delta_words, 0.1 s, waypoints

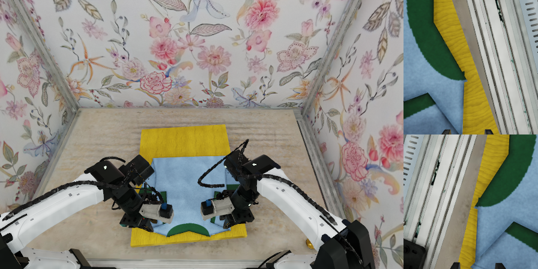R 73 733 266, -39 88 -26, -30 14 94, 26. L -148 736 257, 40 88 -24, -25 -15 -96, 25. Camera 877, 0 77 64, 100 0 0

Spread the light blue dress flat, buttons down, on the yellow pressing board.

R left 5 down 10 cw 1 close 1 L right 5 down 10 away 5 tipaway 1 ccw 1 close 1
